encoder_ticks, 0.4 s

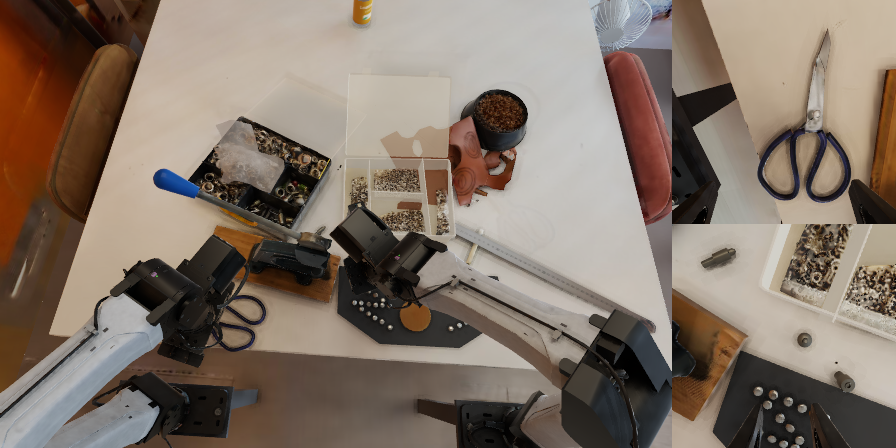R joints 50 103 71 -42 9 27, 266 -32 63, 28 11 -95, 37 -93 0, 35. L joints -29 67 44 -70 -7 -104, 146 253 77, 1 14 -99, 96 -26 -2, 94. Camera 58 25 779, 38 1 -93, 5 -100 1
2616,3218,2856,1565,2146,2355,35,1714,2814,2552,1250,1967,860,94

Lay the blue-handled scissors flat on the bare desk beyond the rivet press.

2615,3210,2851,1564,2145,2354,34,1746,2854,2494,1356,1965,931,95
